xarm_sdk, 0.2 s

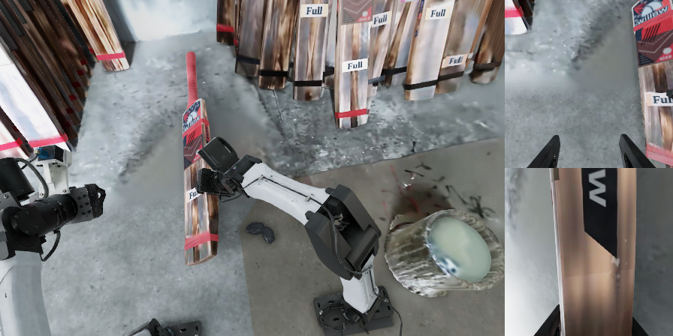R 376 97 77, 24 50 -83, -7 -84 -53, 51. L 318 332 259, 57 1 -82, 1 -100 0, 58. Camera 65 10 783, 45 -7 -89, -16 -99 0
right.set_servo_cartesian([376.2, 97.3, 77.1, -147.4, -9.5, -10.8])
right.set_gripper_position(463)
left.set_servo_cartesian([318.0, 332.5, 258.8, -180.0, -35.0, 0.6])
left.set_gripper_position(524)

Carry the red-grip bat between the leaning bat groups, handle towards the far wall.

right.set_servo_cartesian([378.9, 104.0, 84.1, -145.0, -10.1, -10.7])
right.set_gripper_position(112)
left.set_servo_cartesian([319.2, 331.4, 257.1, -180.3, -34.9, 0.6])
left.set_gripper_position(520)
